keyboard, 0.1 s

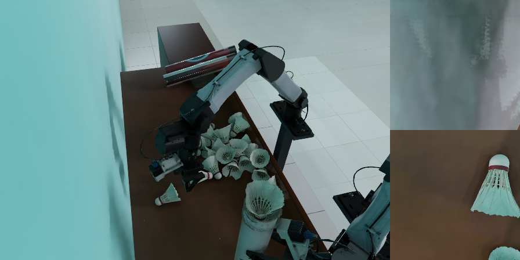R -39 728 564, -16 97 -16, -50 6 86, 77. L 138 625 315, -87 7 48, 48 -2 88, 66. Camera 875, 0 68 74, 100 0 0

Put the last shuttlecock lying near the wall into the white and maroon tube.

R> a6 f6 w3 i1 e1 l1 x1 L> x6
